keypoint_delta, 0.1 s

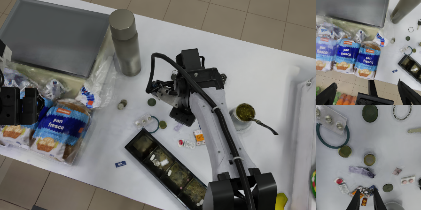R 76 707 255, -5 99 10, 48 -7 88, 18. L -282 473 193, 4 90 43, 100 -2 -5, 92. Camera 782, 0 93 37, 100 0 0

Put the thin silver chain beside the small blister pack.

R514497525480497517487500498 L500500500500500500500500500
